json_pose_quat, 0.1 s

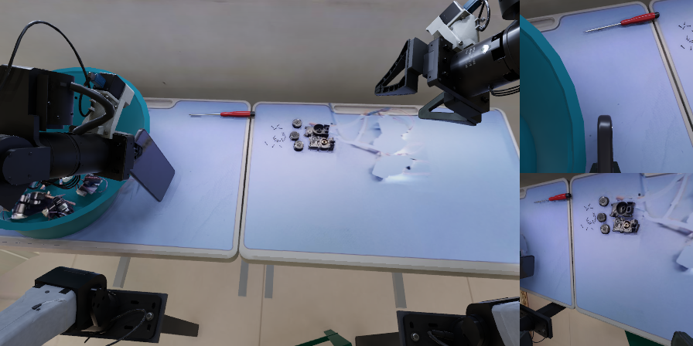R 303 -170 244, 24 50 -83, 0 -86 -51, 92. L 245 258 164, 56 -21 -80, -23 -97 9, 8. Camera -30 8 618, 47 7 -88, 7 -100 -4
{"right": {"position": [0.303, -0.170, 0.244], "rotation": [0.263, -0.957, 0.034, -0.115], "gripper": 0.092}, "left": {"position": [0.245, 0.258, 0.164], "rotation": [0.079, 0.944, -0.095, 0.305], "gripper": 0.008}}

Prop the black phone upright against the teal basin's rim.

{"right": {"rotation": [0.262, -0.957, 0.035, -0.116]}, "left": {"position": [0.243, 0.259, 0.160], "rotation": [0.101, 0.946, -0.091, 0.295], "gripper": 0.000}}
